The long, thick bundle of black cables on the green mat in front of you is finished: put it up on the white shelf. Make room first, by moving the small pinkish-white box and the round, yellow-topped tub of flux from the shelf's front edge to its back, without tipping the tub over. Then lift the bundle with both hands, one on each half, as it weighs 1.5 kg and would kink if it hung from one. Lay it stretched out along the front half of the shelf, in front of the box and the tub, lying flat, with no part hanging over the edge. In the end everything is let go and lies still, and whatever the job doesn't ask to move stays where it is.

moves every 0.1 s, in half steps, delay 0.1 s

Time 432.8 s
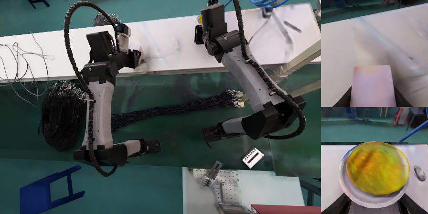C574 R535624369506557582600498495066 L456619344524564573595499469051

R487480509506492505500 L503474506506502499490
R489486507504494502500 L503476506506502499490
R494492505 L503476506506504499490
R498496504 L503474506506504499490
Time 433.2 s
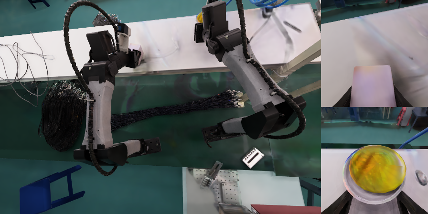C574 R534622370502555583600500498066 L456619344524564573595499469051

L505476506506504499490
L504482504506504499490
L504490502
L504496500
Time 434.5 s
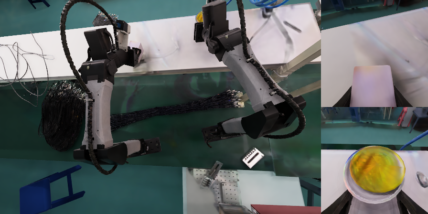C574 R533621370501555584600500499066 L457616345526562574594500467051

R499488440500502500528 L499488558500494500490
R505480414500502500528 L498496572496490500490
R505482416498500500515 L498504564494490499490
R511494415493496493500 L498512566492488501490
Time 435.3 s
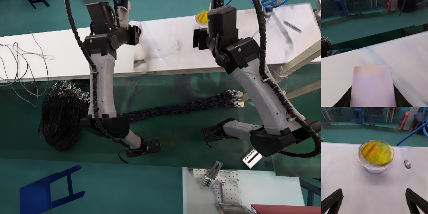C574 R534613354498553585600498504093 L457612368524559577595501470051

R510522405478480476500 L496528550492486499490
R511524401476476476500 L495532540492488501490
R511530399474474474500 L495536532490488501490
R510530409476478478500 L494534522490490501490
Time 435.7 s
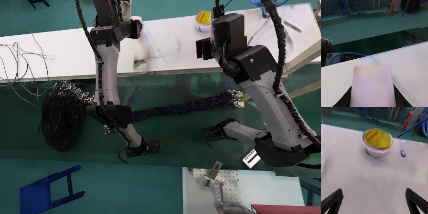C574 R535612341495560580598488515093 L457615378521559578596501473051

R510526403478474478500 L494538518492492501490
R513528399478472476500 L495540514492492501490
R512528413480476478500 L495534512494494501490
R512538411478476476500 L495532510494494501540
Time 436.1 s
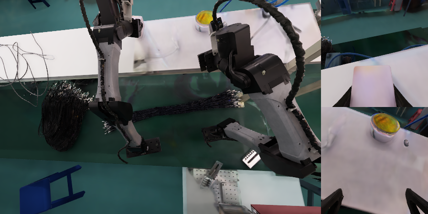C574 R536613331492564576595481526093 L457617380520560578597500474051

R514550407476474474500 L497532508492494501540
R513546425478478478500 L495532506492494501531
R519560423478478476500 L496534504490494501500
R519574423474474472500 L496534504490494501500
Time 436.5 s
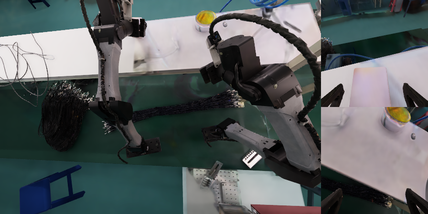C574 R537615320489569572589475538093 L457617381520559578597500474092

R517596419471470467500 L491522485490496501500
R521602422471468465500 L487504465488498501500
R520600435473470468500 L483478440490498499500
R517594447474472472500 L479450422
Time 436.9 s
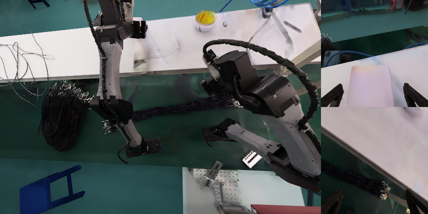C574 R538624312489576564581469550093 L457621380519562576597500475092

R512586457476474474500 L478426408500498500500
R509588463476474476500 L473418395504492498500
R509590467476474476500 L472430387502486496500
R509586469478476478500 L477450396499484494500
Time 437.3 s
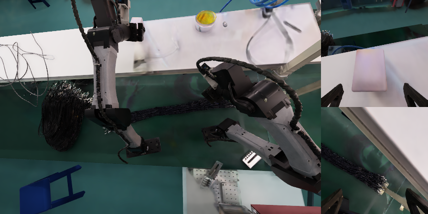C574 R539637307491583556569465563093 L455613368518563576597499478092

R506584474480474480500 L472476401495476494500
R508584481481476482500 L466500403489470491500
R508586483481476482500 L462514400487466491500
R507586485481476482500 L461508398489464489500
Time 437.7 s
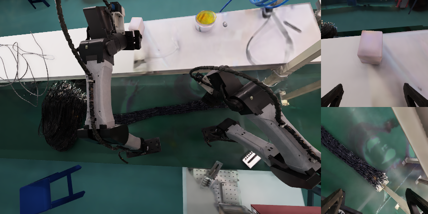C574 R540648306494588548558464573093 L452613354513566574599494488092

R505584486483474483500 L461504396491464489500
R505586486483476483500 L461502392491464489500
R505568486485480487500 L467500417493470491500
R505568486483480486500 L467506417493470491500
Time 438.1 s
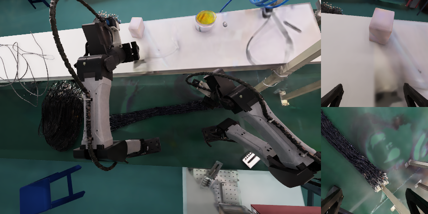C574 R540659306496590543548464580093 L449614341505568573599489503092

R507572489483480486500 L465518413491468491500
R509588485481478484500 L463528398487464491500
R510570483483482486500 L467514417491472493500
R509570485483480486500 L467514419493470493500
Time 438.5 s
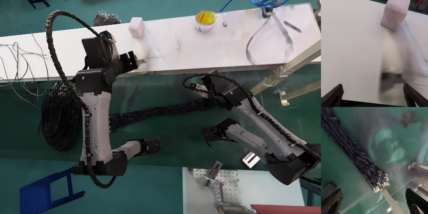C574 R540667307498593538540466585093 L446617332500571571598486515092

R509574489483478486500 L465528417491466493500
R513588485479478484500 L464542407487464491500
R514598483477474482500 L460548406487460491500
R513596485479472482500 L458552410489456491500
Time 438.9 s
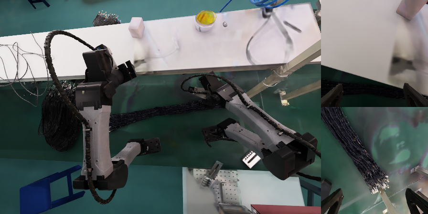C574 R541677309502595532530469590093 L443621321493574567594483529092

R511588485481474484500 L463550420489460491500
R515586487481474484500 L462558428489458491500
R515588489481474484500 L462564434487458491500
R517582485481476486500 L465564439487460493500
